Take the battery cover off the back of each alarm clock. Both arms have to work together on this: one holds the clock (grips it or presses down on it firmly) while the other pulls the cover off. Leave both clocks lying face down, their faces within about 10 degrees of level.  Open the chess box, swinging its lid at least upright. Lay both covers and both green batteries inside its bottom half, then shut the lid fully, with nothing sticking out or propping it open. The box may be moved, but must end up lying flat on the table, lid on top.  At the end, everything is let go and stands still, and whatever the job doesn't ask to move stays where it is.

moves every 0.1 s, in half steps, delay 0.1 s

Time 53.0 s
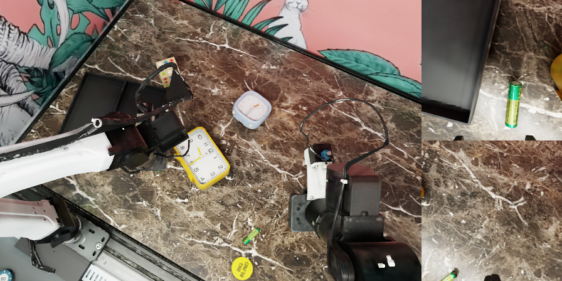C571 R544647275499588548600500503000 L460675300494598521600507499043

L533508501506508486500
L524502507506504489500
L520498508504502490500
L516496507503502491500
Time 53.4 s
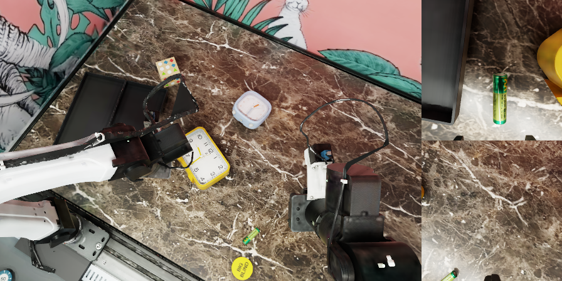C571 R544647275499588548600500503000 L463677298498597523600504494043

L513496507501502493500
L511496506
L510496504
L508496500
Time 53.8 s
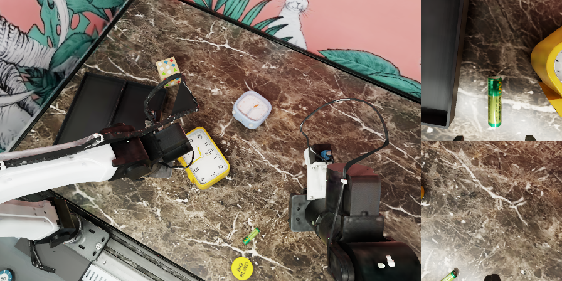C571 R544647275499588548600500503000 L464677299499597524600502493043

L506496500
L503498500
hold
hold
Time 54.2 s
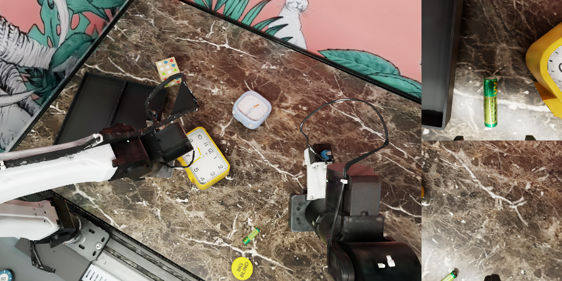C571 R544647275499588548600500503000 L465677298501597523600501493043

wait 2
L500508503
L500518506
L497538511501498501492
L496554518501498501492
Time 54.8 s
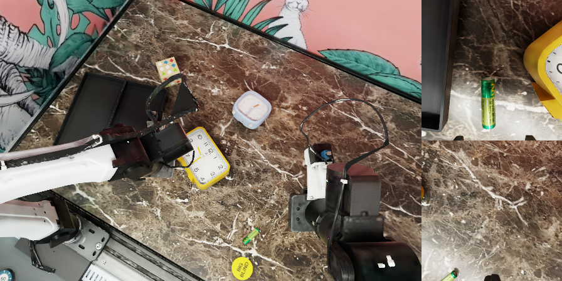C571 R544647275499588548600500503000 L465678299502597524600500492041

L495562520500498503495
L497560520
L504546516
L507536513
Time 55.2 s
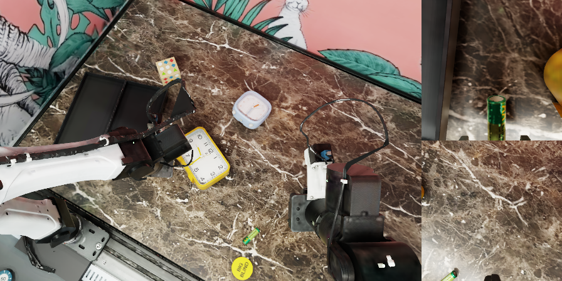C571 R544647275499588548600500503000 L463686300500597523600502493037

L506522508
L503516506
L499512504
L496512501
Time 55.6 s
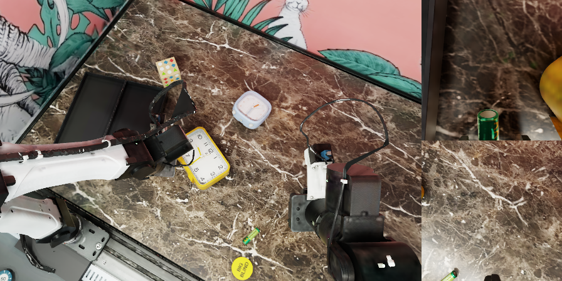C571 R544647275499588548600500503000 L465688302502597525600500493037

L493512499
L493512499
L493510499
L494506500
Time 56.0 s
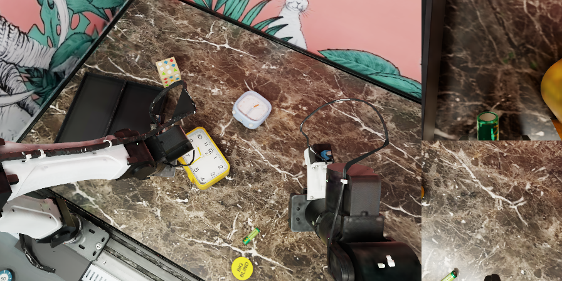C571 R544647275499588548600500503000 L465689302501597524600500493037

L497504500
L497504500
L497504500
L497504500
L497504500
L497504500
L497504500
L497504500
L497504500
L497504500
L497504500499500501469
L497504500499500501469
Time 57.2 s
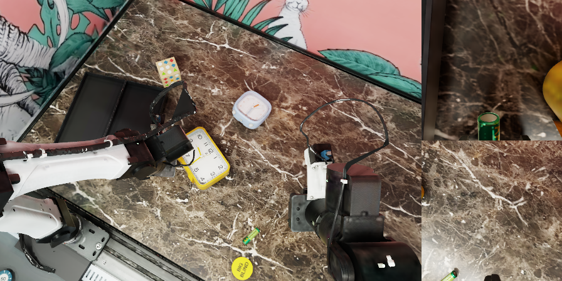C571 R544647275499588548600500503000 L465689302502597524600500493021

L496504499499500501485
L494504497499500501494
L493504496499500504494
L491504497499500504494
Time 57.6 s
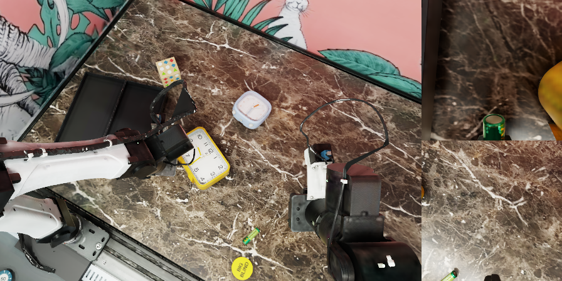C571 R544647275499588548600500503000 L465689302502597524600499493013

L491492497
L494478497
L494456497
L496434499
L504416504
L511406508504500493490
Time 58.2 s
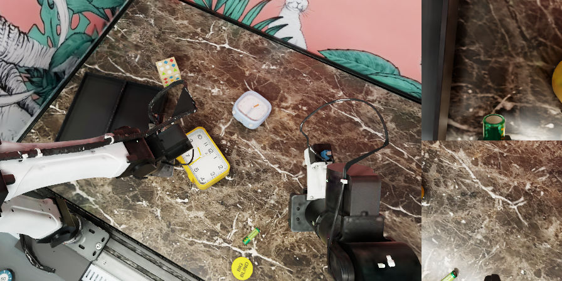C571 R544647275499588548600500503000 L463686301498598522600503493013

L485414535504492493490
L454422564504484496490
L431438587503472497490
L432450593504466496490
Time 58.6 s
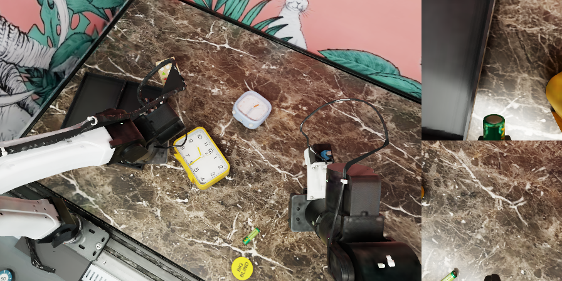C571 R544647275499588548600500503000 L457676310496597522600503504013

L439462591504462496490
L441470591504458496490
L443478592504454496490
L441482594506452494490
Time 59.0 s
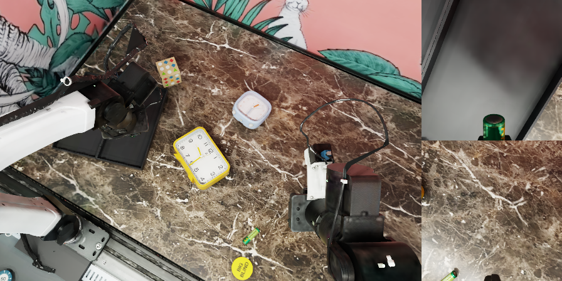C571 R544647275499588548600500503000 L446673322491597521597503525013

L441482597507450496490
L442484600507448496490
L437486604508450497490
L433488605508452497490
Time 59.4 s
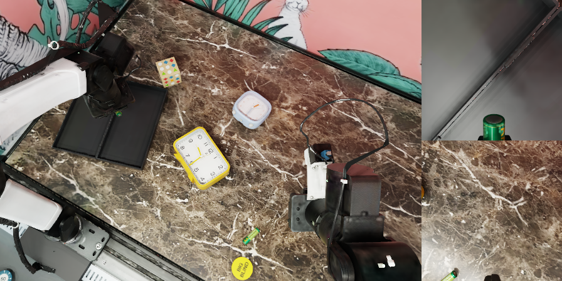C571 R544647275499588548600500503000 L433674339486598516585504553013

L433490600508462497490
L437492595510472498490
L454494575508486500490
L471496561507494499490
